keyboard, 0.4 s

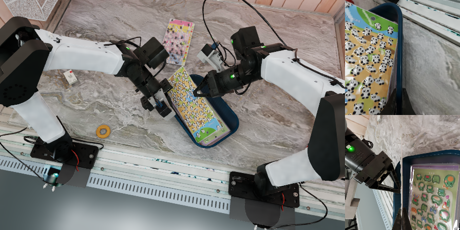R 74 602 354, -75 66 0, 59 68 43, 0. L 1 663 322, 59 71 -38, -77 37 -52, 8. Camera 725, 0 91 42, 100 0 0

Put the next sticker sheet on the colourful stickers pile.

R> d21 r38 w15 k1 j2 x1 L> x8
